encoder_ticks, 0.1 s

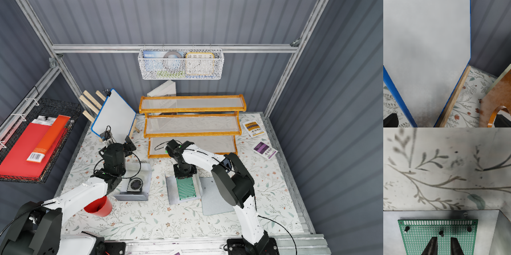R joints 42 123 91 -57 1 31, 307 -36 25, 2 0 -100, 18 -98 1, 14. L joints -18 80 38 23 -34 -24, 407 269 191, 92 29 -28, 35 -91 21, 92. Camera -79 -46 880, 63 -3 -77, -3 -100 1
2522,3452,3085,1397,2060,2399,14,1842,2962,2477,2308,1663,1775,92

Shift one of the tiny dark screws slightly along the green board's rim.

2518,3444,3084,1398,2047,2387,15,1842,2962,2477,2308,1663,1775,92
